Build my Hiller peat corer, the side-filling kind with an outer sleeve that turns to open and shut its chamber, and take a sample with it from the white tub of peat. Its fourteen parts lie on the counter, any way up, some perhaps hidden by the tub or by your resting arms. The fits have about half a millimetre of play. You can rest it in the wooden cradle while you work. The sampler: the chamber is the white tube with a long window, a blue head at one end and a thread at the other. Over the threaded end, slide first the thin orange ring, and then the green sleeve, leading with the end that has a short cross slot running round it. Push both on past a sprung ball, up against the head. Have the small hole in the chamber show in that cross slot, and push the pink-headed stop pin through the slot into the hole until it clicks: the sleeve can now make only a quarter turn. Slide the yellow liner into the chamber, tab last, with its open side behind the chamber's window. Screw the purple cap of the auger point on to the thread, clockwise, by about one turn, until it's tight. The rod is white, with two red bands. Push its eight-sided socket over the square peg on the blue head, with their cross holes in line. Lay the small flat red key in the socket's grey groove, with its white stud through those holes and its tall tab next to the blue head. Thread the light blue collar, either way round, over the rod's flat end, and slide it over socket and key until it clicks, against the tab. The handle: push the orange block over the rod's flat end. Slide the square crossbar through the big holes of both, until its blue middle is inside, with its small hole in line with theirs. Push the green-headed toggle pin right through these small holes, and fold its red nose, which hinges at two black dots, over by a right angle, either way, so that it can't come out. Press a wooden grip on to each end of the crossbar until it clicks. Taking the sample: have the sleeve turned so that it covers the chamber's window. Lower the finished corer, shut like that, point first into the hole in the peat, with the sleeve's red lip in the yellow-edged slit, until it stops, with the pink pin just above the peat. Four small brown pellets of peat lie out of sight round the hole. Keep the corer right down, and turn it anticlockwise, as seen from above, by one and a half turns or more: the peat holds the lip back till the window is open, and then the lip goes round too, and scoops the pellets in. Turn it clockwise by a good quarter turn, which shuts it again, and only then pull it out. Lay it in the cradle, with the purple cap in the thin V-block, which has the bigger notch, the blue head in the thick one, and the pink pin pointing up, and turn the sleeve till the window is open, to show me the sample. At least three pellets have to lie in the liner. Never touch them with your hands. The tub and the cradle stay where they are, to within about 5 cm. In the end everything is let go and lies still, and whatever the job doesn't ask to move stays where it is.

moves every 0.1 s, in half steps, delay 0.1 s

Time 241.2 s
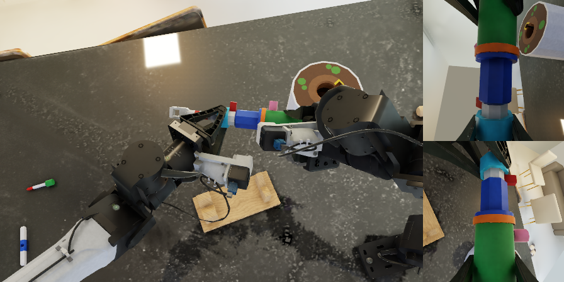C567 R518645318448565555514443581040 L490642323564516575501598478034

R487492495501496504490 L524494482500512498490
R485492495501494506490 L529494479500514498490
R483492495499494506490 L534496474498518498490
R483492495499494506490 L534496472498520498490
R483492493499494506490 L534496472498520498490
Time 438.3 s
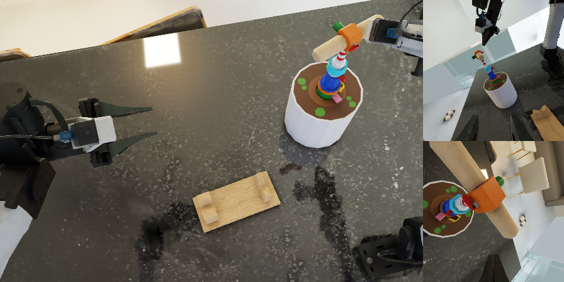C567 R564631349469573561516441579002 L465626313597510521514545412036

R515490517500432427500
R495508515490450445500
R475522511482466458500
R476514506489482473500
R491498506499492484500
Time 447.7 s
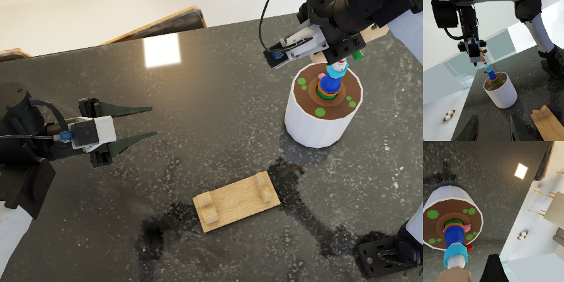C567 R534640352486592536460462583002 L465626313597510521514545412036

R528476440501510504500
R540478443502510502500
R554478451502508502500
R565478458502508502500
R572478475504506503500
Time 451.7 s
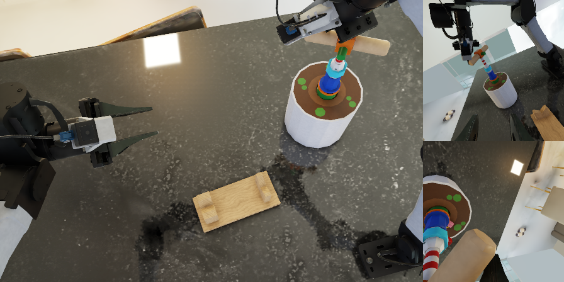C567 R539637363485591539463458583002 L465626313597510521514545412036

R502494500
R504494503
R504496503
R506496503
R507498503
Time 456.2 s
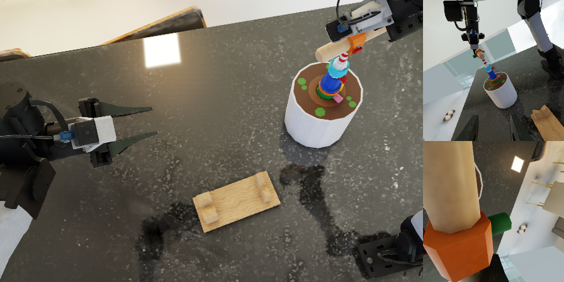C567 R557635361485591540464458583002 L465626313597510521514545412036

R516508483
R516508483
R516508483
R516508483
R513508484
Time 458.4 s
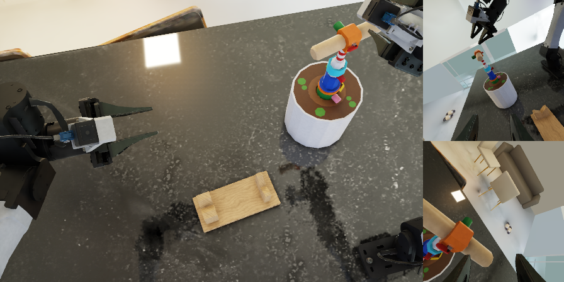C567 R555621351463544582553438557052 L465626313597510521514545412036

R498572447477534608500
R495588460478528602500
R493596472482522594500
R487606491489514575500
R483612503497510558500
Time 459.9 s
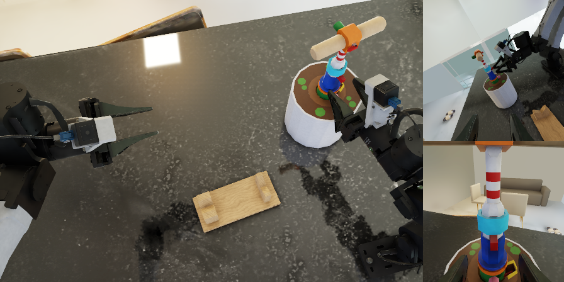C567 R547660347455504589589503545055 L465626313597510521514545412036

R496504497
R496506497
R498506498
hold
hold
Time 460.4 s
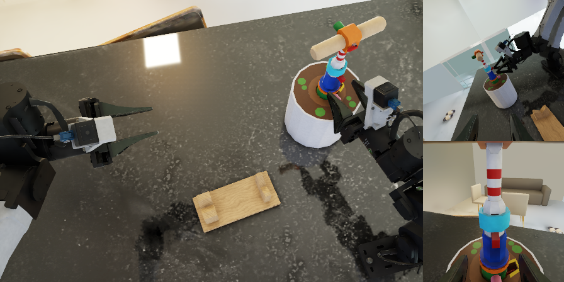C567 R546661346455504589589504545055 L465626313597510521514545412036

hold
hold
R496500509
R490502518502496500500
R487504524
R487500524
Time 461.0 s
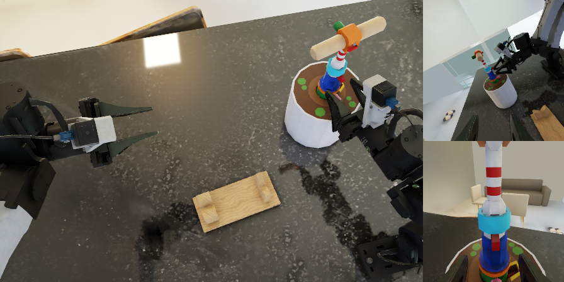C567 R545663348455504589589505545055 L465626313597510521514545412036

R488492522502494498500
R490480522506494501500
R489472524508496502500
R489472526508496502500
R491472525508496502500
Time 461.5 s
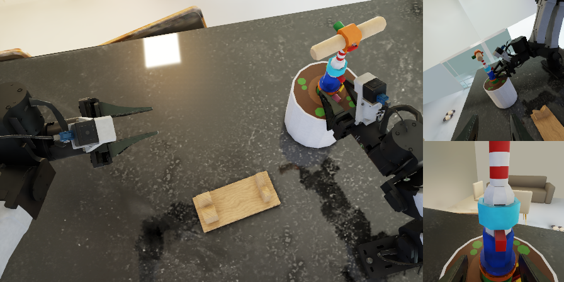C567 R543665350453506588588505547055 L465626313597510521514545412036

R494472519508498502500
R497472516508498502500
R499470514508498502500
R499470514508498502500
R499470514508500502500
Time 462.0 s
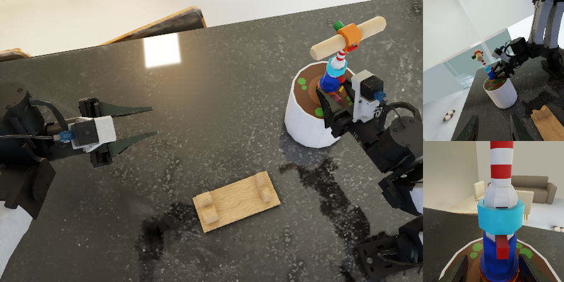C567 R542666351452506588588505548055 L465626313597510521514545412036

R499470514508500502500
R500478510
R499490504
R500496502
hold
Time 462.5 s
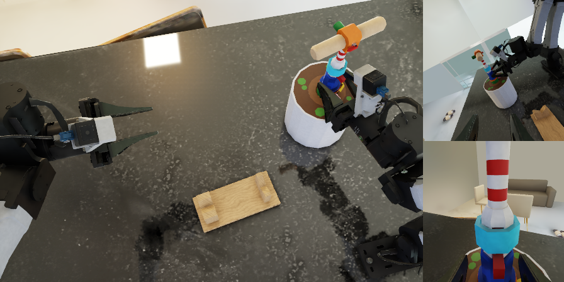C567 R542662353452503588588505548055 L465626313597510521514545412036

hold
hold
hold
hold
R500500500500500500460
R500500500500500500460
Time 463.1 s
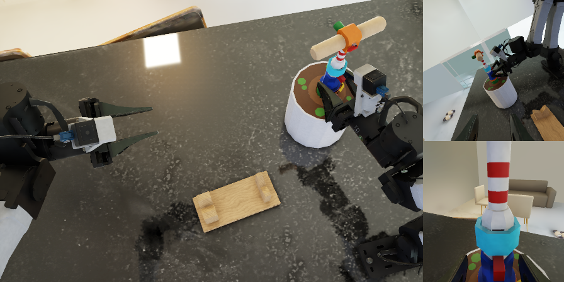C567 R542662353452503588588504548045 L465626313597510521514545412036

R500500500500500500466
R496500497500498500471
R496500497500498500471
R496500497500498500471
R496500497
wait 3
R498480500506500503490
R500462502513500507490
R502444500517500507490
R500430500521500508490
R500420498521500508490
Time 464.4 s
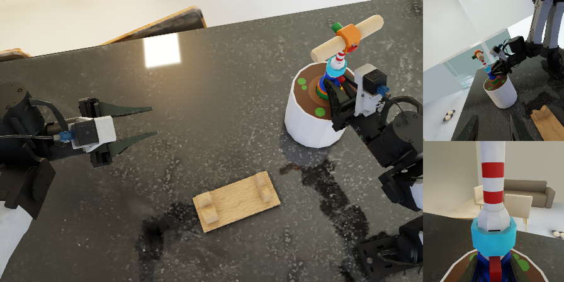C567 R543661353452502588588504548030 L465626313597510521514545412036

R500412498521500508490
R500402498523502509490
R500396498523502509490
R503386496522502510490
R505380497522502510490
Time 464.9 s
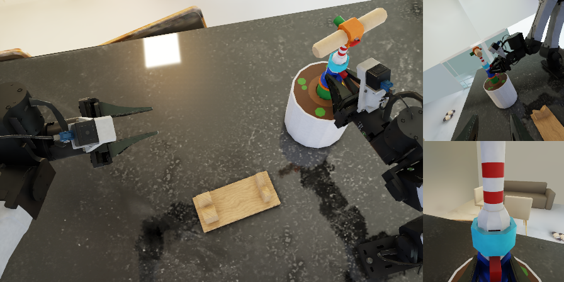C567 R542656353452502588588503548030 L465626313597510521514545412036

R505368495522502510490
R505360493522502510490
R506350491522502510490
R508340489524502511490
R509332487524502511490
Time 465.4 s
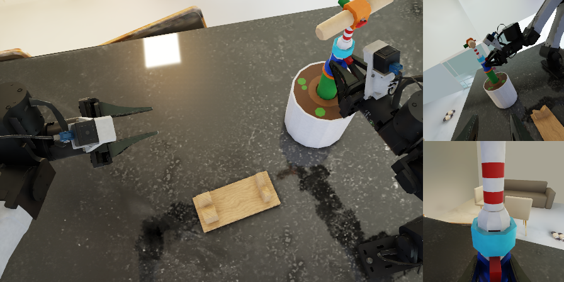C567 R542644354452505587588503548030 L465626313597510521514545412036

R509354487526502511490
R511352486526504511490
R511356486520504510490
R511348486520504510490
R511358484526504511490
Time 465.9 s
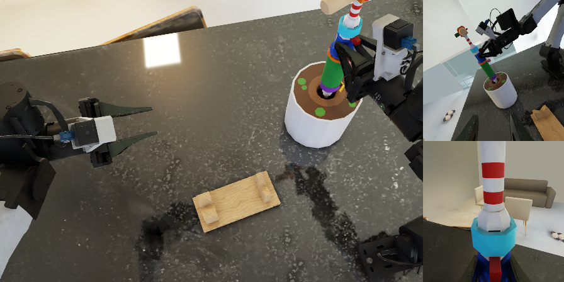C567 R542632354452507587587503548030 L465626313597510521514545412036

R511382484526502513490
R511416484520502510490
R511430484518504510490
R511428484520504510490
R511424486520504510490
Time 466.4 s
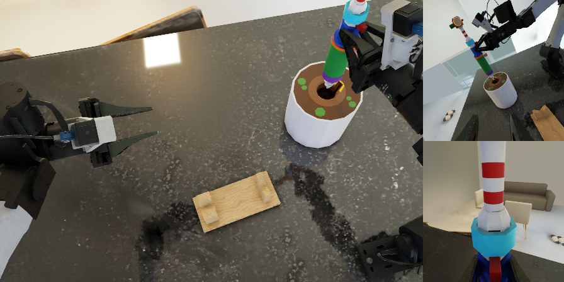C567 R542625354451504587587503549030 L465626313597510521514545412036

R511430486519504508490
R511444488515504507490
R507470493509502504490
hold
R499514506
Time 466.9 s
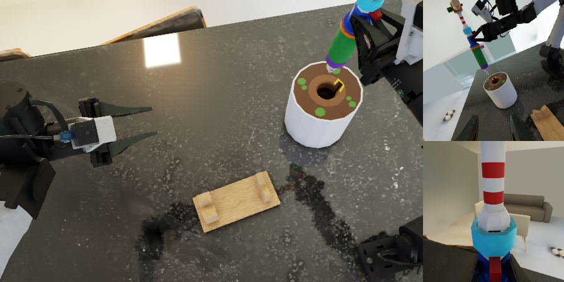C567 R543613351452492587588502548030 L465626313597510521514545412036

R499514506
R499514506
R476520499489496494490 L490514508484494499500
R453526491482488490490 L482528519465488499500
R427530478472482484490 L468548528441478499500
R415520465473478482490 L457560541427470498500
R410514452476476479490 L450566545417462498500
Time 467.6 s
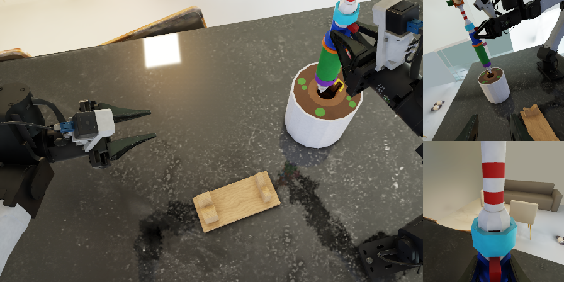C567 R534621348445509583584503555030 L462631313596515523519527406036

R409514446477474473490 L447570543413460497500
R412522438476472465490 L446566538413458495500
R413528434477472461490 L444562534415456496500
R418532431482470456490 L442558525416456494500
R420536429485468452490 L441556521416454494500
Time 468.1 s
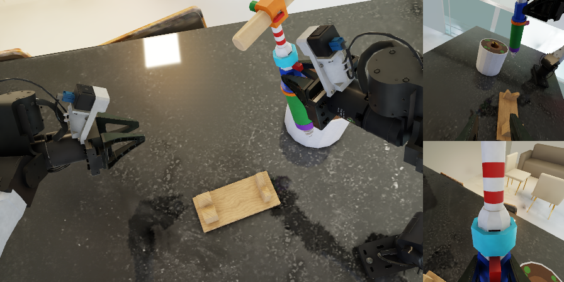C567 R515630332435542563569497573030 L453647316589532532542469415036

R424542430488466449490 L440556515418454494500
R426548433490464445490 L443554509418454494500
R427554437493462444490 L443554501418452494510
R430562442495460444490 L444552495420452495510
R431574448495458444490 L443548489419450496505
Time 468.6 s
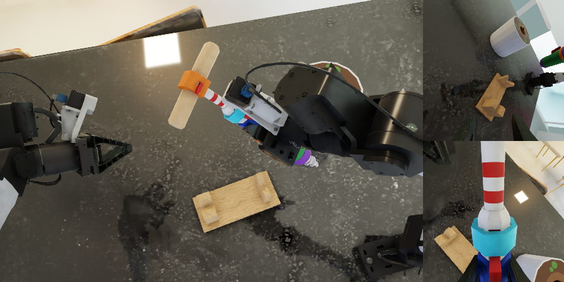C567 R498642313445575536539484591030 L442660312580551531559425469045

R432584452493456442490 L444546485417450496500
R433596454491456443490 L448540484425454498500
R435604455488456445490 L452536483431456499500
R446612453486456446490 L460526484443464499500
R455616450484456448490 L466520487451468501500
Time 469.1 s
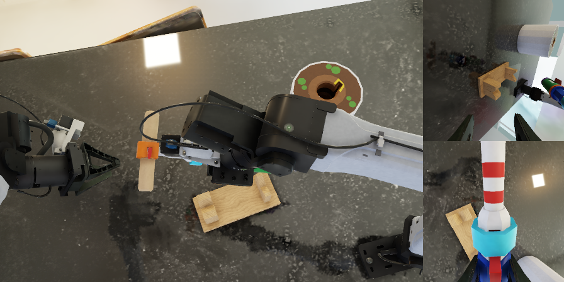C567 R487659305468592520509482598030 L435668306575563523558422523045

R465618448481456449490 L476510497471478501500
R474618446479458451490 L482502507485486501500
R488608449480464457490 L488498508494492501500
R497598451481468462490 L490496508498494502500
R509582463485478473490 L490496508
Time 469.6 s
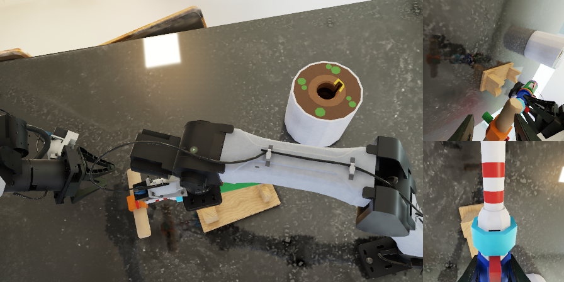C567 R479680297493600506480493598030 L433669304573566520555427541045

R515572474489486482490 L490496508
R520550481492492486490 L493496507
R536542483492496480490 L495498505
R542536482492498478490
R540536483492498480490
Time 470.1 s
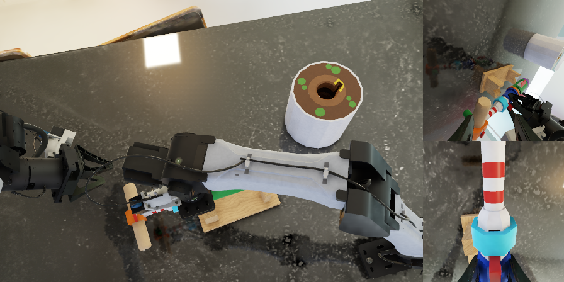C567 R475687295494600504473495596030 L432669305572567521555428542045

R540536483492498480490
R540536483492498480490
R531526486493498484490
R518516491496500491490
R509510494497500493490
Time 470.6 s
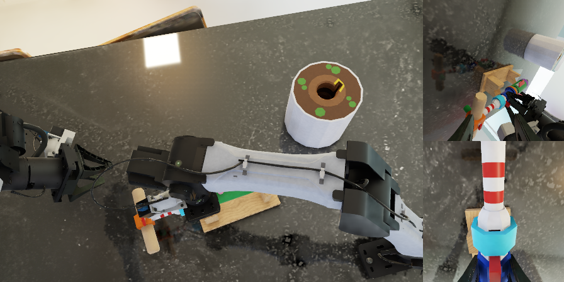C567 R479690294500600501473499596030 L432669305572567521555428542045

R505508495
R502506498
hold
hold
R498496502
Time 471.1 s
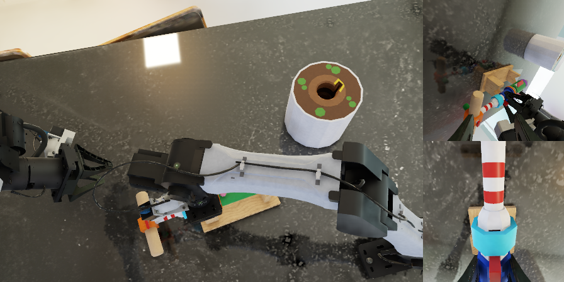C567 R481691293503600500472501596030 L432669305572567521555428542045

R498496502
R500498502502498500490
R504500501
R502506500
R504512499
R506514499
R504516499
R502514500
R502512500
R504510501
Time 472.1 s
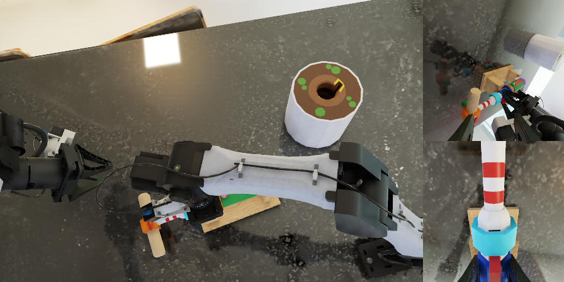C567 R481694293504600500472501596030 L432669305572567521555428542045

R504512501
R504508501
R504504501
R502504500
R502504500
hold
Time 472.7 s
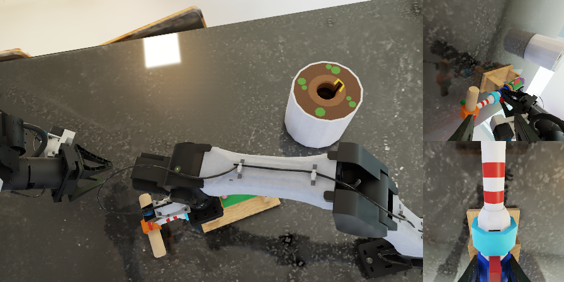C567 R481695293504600500472501596030 L432669305572567521555428542045

hold
hold
hold
hold
hold
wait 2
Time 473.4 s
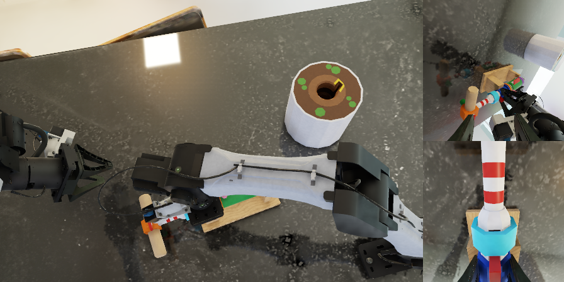C567 R481695293504600500471501596030 L432669305572567521555428542045

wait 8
R502498498500500500515
R502498500500500500515
R502498500500500500513
R500498502
R497498504
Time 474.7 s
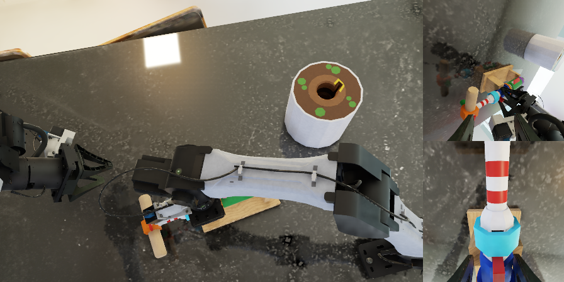C567 R481696293504600500471501596043 L432669305572567521555428542045

R499498504
R497474504
R495452505
R505444515481500504500 L516514489491506513500
R517450528462502507500 L532528480483512525500
R542466537437502510500 L548544464475518546500
R547466542421506517500 L554554455472520562500
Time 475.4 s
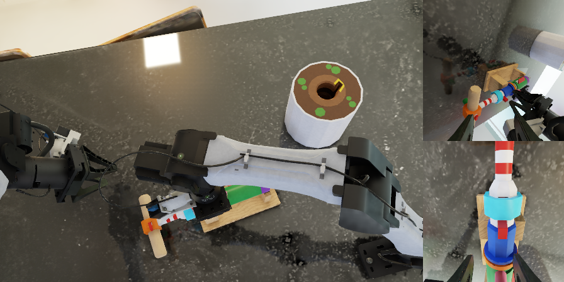C567 R487689294509599489472513595043 L435671303568572515562433542045

R544466535410510531500 L546556452475516577500
R540470526406514543500 L534552452483514588500
R530490522411520548500 L516542462497508589500
R524506523419526549500 L503532472508504585500
R505518505437524543518 L490530488513498568500
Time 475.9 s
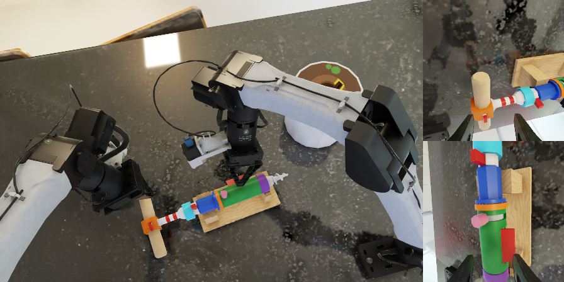C567 R500685303491580441481557580043 L449679293531595495591472531045

R490528490454520536518 L486532497516496554500
R482520486471512525509 L479524502511492537500
R484508487479508514500 L482520500508494524500
R484502497488504512500 L482518497503494515500
R490506500490504508500 L489516494502496513500
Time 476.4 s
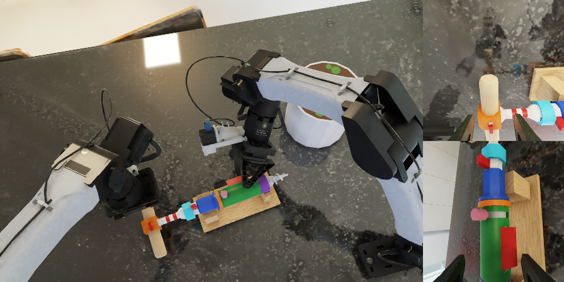C567 R500687302473563427479570568061 L449682292507600501595493529045

R492508500493502507500 L492516490500496510500
R493510503493502505500 L492516490498498508500
R495510503493502503500 L493514493499498506500
R497512504 L495510495
R499514504 L499506496
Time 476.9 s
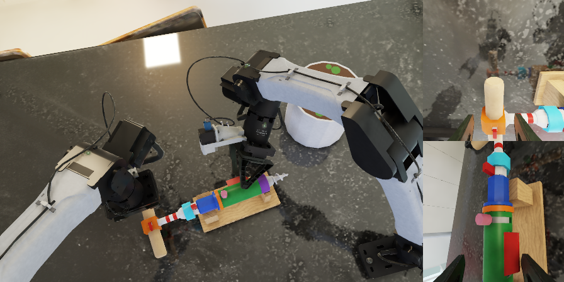C567 R499687301471560426476571567061 L448684291503600501595497530045

R501510504
R502506502
hold
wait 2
R496510491493502497500 L502514500
R493520484487502495500 L504526501
